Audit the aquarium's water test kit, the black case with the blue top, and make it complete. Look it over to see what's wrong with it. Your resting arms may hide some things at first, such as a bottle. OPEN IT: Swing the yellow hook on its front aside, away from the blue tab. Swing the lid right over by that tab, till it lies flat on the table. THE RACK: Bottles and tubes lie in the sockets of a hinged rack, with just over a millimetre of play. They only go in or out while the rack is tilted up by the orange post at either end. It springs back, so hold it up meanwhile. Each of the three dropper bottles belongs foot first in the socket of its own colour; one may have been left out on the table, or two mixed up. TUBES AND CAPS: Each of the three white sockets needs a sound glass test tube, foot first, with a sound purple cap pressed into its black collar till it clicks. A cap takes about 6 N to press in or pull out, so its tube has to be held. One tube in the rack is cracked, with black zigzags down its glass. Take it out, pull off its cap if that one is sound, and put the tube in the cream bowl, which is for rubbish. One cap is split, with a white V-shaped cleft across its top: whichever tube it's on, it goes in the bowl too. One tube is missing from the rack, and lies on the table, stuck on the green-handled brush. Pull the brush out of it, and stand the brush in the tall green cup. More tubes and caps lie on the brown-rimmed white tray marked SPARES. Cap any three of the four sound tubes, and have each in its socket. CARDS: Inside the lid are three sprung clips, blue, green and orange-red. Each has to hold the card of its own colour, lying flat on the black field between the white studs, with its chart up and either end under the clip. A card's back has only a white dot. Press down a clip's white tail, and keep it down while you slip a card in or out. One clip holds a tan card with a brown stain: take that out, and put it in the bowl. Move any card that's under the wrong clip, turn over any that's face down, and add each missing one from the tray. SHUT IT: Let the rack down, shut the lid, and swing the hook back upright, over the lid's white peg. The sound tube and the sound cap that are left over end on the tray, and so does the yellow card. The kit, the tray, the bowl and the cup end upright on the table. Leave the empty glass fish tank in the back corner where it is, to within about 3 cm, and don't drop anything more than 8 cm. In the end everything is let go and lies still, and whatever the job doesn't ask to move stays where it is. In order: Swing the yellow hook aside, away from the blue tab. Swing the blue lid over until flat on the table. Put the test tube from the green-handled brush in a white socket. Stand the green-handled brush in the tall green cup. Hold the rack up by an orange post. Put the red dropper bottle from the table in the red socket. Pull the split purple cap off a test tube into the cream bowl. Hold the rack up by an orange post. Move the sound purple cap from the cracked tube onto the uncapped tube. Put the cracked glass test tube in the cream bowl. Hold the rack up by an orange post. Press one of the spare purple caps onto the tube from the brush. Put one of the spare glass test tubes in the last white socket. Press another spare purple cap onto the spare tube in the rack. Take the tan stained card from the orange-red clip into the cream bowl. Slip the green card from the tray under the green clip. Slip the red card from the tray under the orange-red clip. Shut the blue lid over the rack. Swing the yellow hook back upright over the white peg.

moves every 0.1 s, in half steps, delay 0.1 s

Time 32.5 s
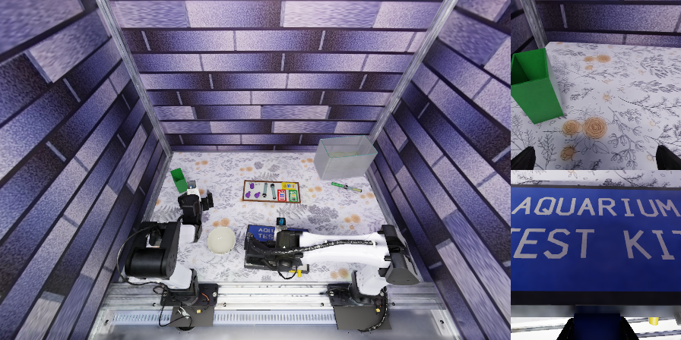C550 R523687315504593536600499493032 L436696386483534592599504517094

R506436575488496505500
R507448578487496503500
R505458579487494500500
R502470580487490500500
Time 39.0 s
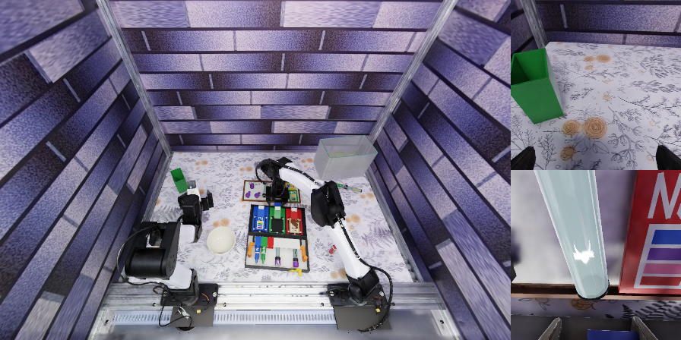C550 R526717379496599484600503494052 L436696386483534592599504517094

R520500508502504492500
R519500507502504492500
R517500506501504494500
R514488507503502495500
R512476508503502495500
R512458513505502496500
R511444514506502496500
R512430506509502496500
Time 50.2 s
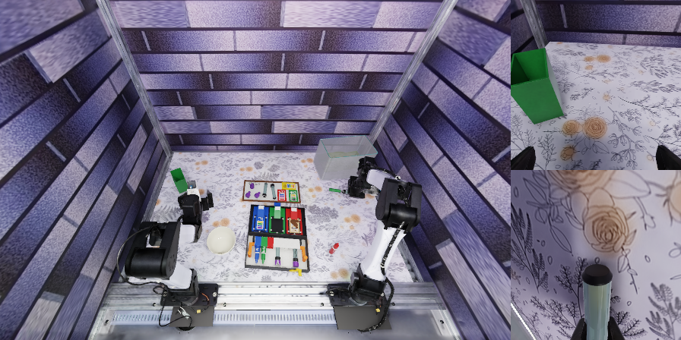C550 R619718396504595530487530406016 L436696386483534592599504517094

R436474472507456504490
R446476479507462504490
R453476487508468502490
R455476486508472502490
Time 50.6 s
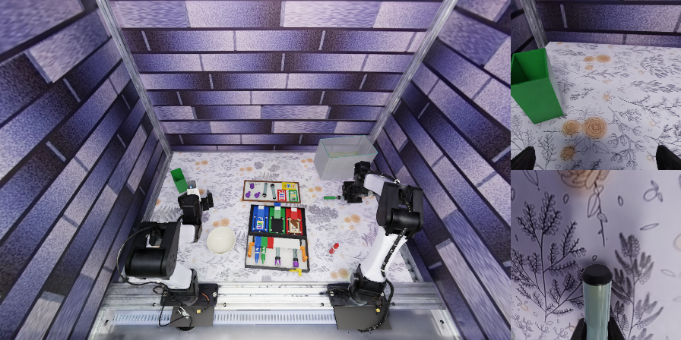C550 R612718391498595530505530405016 L436696386483534592599504517094

R457476487507474504490
R464478491507478504490
R471478496507482504490
R474482498507486504490
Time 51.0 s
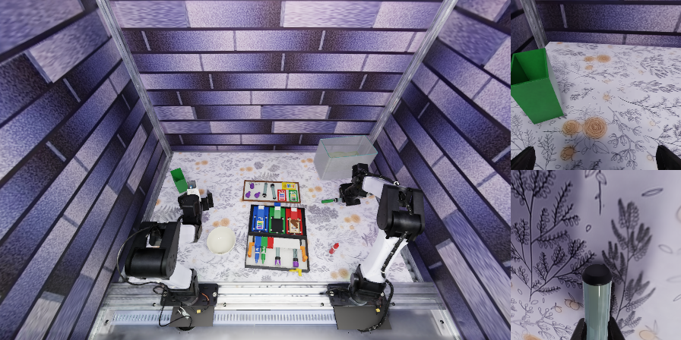C550 R609718388495595530514530406016 L436696386483534592599504517094

R478488500505490503490
R478494500504492505490
R479498498504492505490
R479498498504492505490
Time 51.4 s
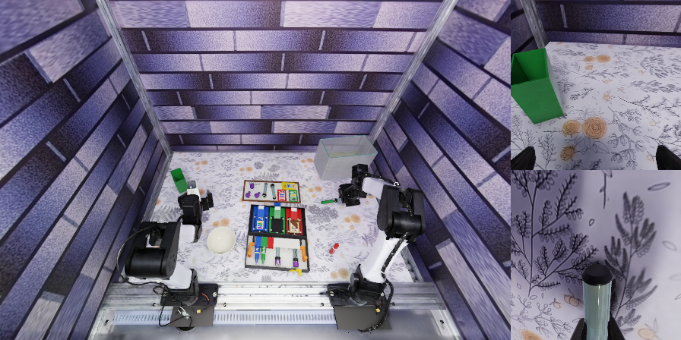C550 R608718389495595531516532406016 L436696386483534592599504517094

R479498498503494504490
R479498498502494505490
R481498497500494504490
R479498496500494504490
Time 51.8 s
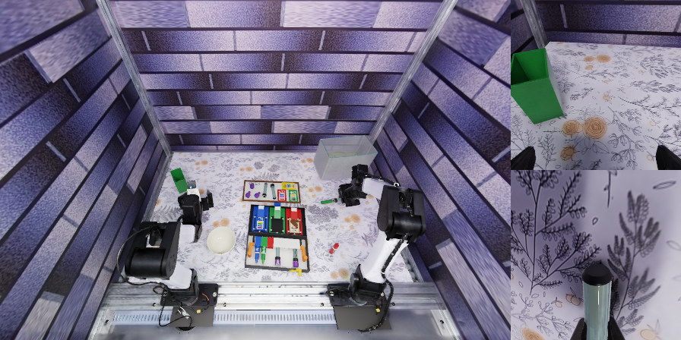C550 R608718389495594532516533407016 L436696386483534592599504517094

R481498497500494504490
R482498495500496504490
R487498495
R492498494
R496496495
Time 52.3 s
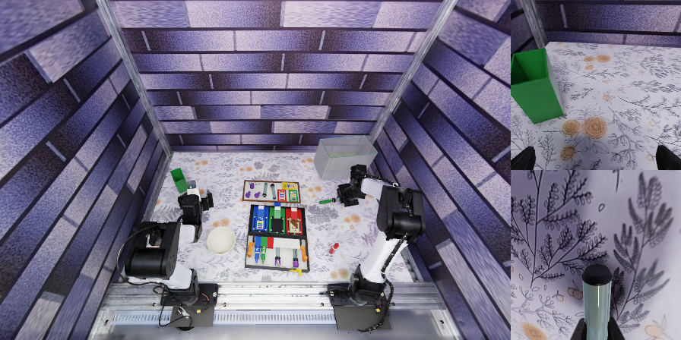C550 R606718389493594533518534408016 L436696386483534592599504517094

R497498496
R497498496
R499496497
R498496499
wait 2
